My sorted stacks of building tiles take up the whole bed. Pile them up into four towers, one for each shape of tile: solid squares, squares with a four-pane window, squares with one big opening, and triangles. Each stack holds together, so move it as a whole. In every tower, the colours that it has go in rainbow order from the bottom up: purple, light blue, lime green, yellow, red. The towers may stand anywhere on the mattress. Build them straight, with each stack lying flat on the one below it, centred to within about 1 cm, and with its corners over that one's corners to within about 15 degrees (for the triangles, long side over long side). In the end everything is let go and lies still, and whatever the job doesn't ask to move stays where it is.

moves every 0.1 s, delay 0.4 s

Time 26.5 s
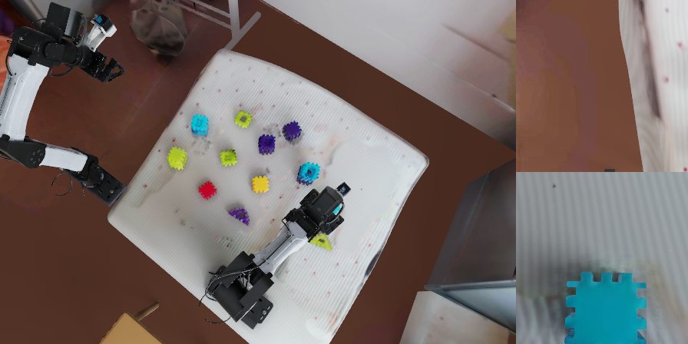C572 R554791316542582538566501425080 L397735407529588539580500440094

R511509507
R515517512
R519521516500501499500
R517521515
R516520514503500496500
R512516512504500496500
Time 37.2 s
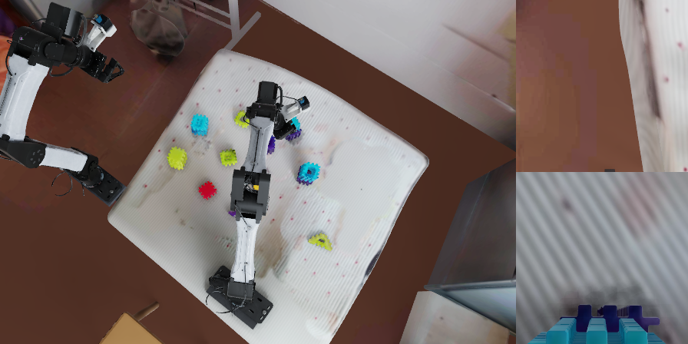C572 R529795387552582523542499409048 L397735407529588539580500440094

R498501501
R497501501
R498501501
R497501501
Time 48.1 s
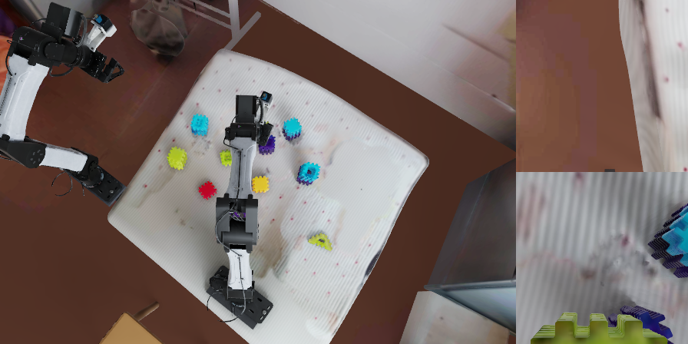C572 R503781377524585546590498457050 L397735407529588539580500440094

R524482467505493499490
R522482474505494499490
R521480475505494498490
R521482474505493498490
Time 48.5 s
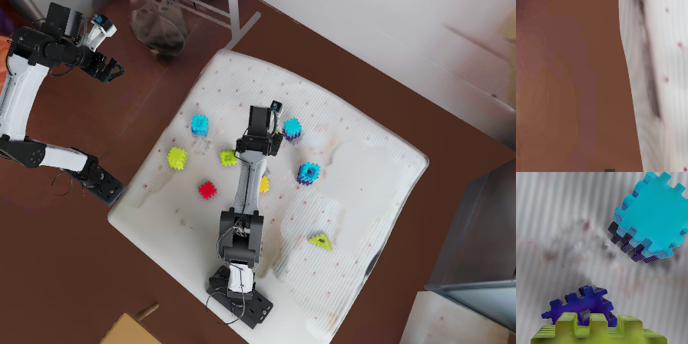C572 R511779367521585548592500460050 L397735407529588539580500440094

R523484467504492499490
R520485473504494499490
R520485473505494498490
R518489471504493499490
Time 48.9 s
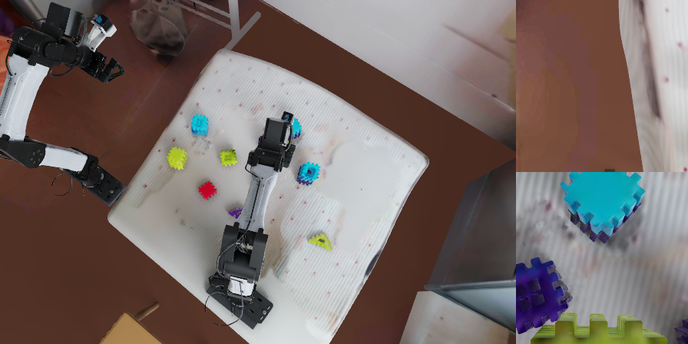C572 R518777358519585549593500463050 L397735407529588539580500440094

R519492467503492499490
R519490473503494499490
R515495480503494498490
R510500485503493499490
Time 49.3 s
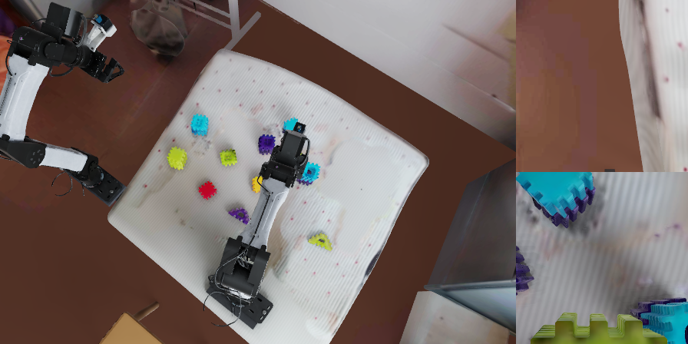C572 R526775350519584550593500464050 L397735407529588539580500440094

R509504486502494499490
R510501489503495499490
R509498493504496498490
R506498496504496498490
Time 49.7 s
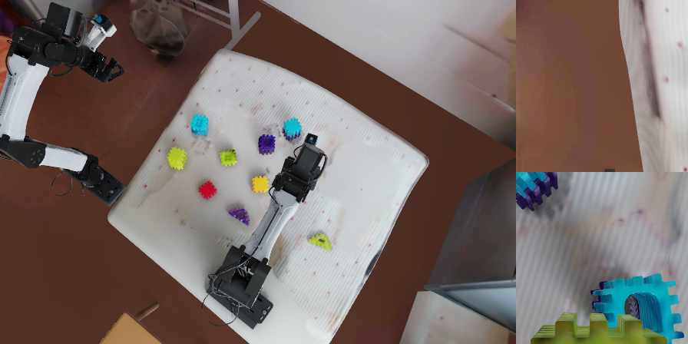C572 R534775342517584551595500467050 L397735407529588539580500440094

R504500499504496499490
R503501501504497499490
R503503502503497499490
R502507502503498499490
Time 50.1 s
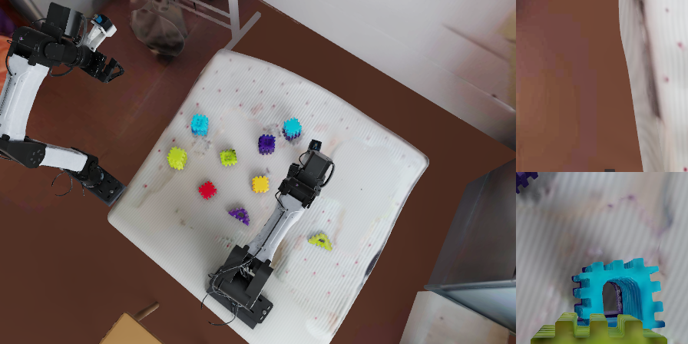C572 R537777339516585551595500469050 L397735407529588539580500440094

R502507501
R501506500
R501502500
hold
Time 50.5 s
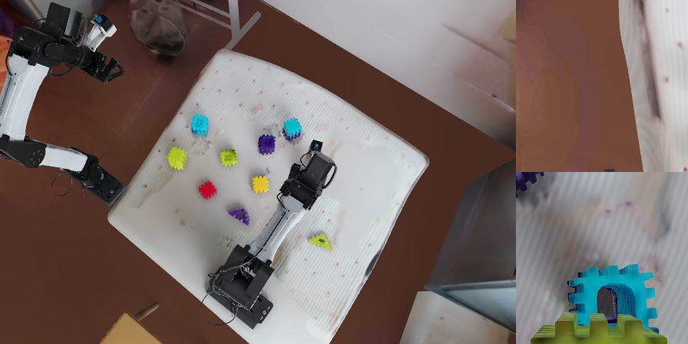C572 R538778340516583553596500471050 L397735407529588539580500440094

hold
R500501498
R500501498
hold
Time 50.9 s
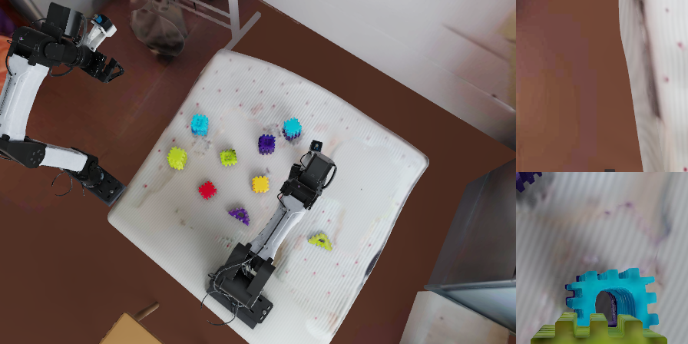C572 R538779340517583553596500471050 L397735407529588539580500440094

hold
hold
hold
R500498500
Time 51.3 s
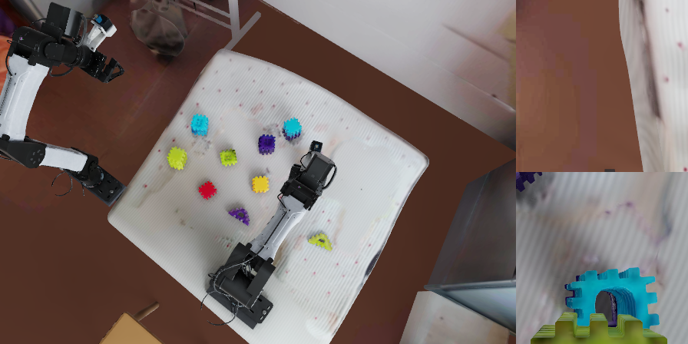C572 R538779340516583553596500471050 L397735407529588539580500440094

R500497500
R500497500
R500497500
R500497500
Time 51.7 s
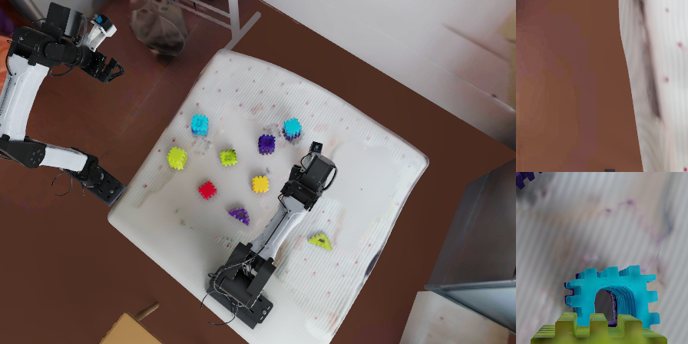C572 R538780340516583553596500472050 L397735407529588539580500440094

R504500506
R507503510
R509505513
R510505515
R509502513
R508499512
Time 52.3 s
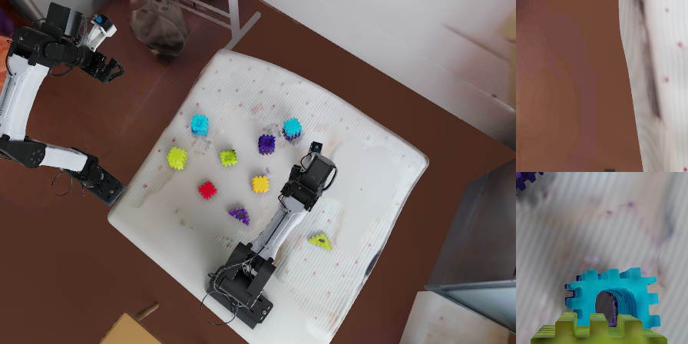C572 R539780341516583554596500472050 L397735407529588539580500440094

R507499510
R506502509
R505506508
R504505506
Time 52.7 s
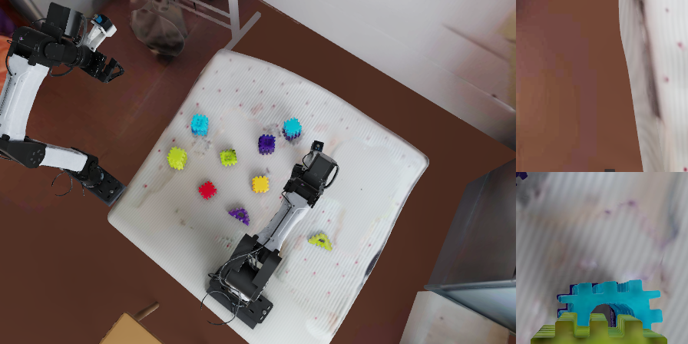C572 R540784342515584553596501472050 L397735407529588539580500440094

R503504504
R502503503
R501503502
R501503501
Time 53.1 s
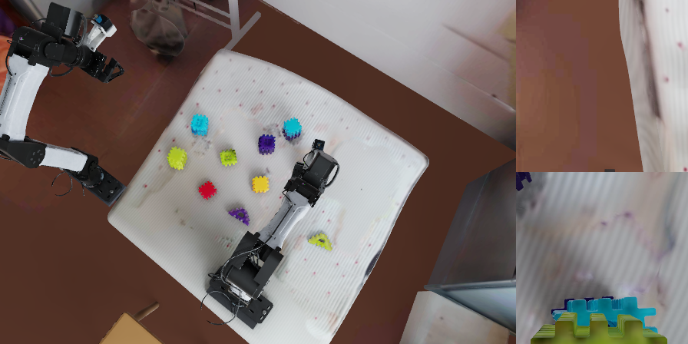C572 R541785344516583554596500472050 L397735407529588539580500440094

R500503501
R500504501
R500503501
R500504501
